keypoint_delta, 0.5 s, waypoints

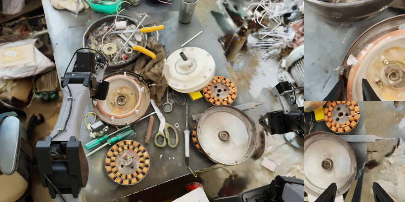R 380 780 267, -26 90 36, 95 18 25, 59. L -198 868 412, 4 94 35, 97 5 -23, 31. Camera 924, 0 92 39, 100 0 0

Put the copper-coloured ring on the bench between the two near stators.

R501494499498501496506500501 L500500500496500501505500499
